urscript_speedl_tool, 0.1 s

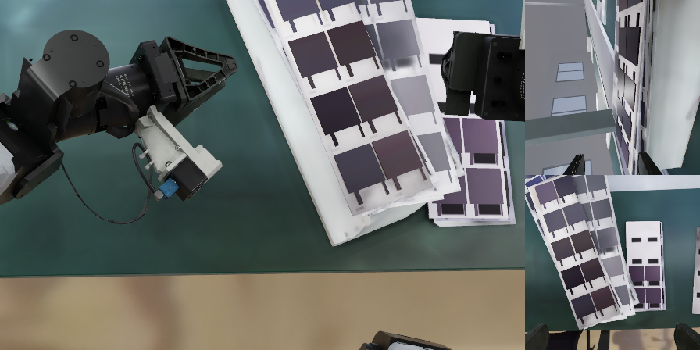R 340 710 295, -1 89 46, 100 0 1, 92. L 110 872 335, 91 20 35, -19 98 -8, 40. Camera 1021, 17 95 25, 98 -17 0

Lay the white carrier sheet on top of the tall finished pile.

halt
